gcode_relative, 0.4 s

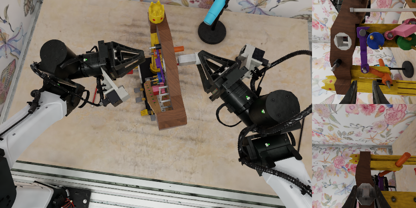R 389 -70 326, 68 74 3, 2 3 -100, 25. L 400 76 279, 28 -96 4, 1 -4 -100, 23. Camera 159 1 764, 25 4 -97, 13 -99 -1

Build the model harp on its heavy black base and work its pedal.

T1 G91 G1 X-0.3 Y0.5 Z-0.2 A0.0 B0.0 C0.0 S0.0
T2 G91 G1 X0.0 Y0.0 Z0.0 A0.0 B0.0 C0.0 S22.6
